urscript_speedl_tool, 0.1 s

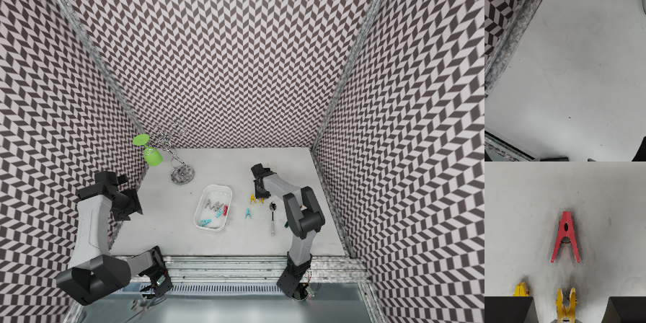R 89 853 441, 0 95 32, 100 -1 2, 15. L -476 704 289, -15 96 26, 87 0 49, 49. Camera 881, -1 77 64, 100 2 0

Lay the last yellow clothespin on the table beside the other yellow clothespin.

speedl(in_tool([-0.002, -0.021, 0.011, 0.03, 0.09, -0.05]), a=5) # right
rq_move(255) # right
speedl(in_tool([0.000, 0.000, 0.000, 0.00, 0.00, 0.00]), a=5) # left
rq_move(88) # left
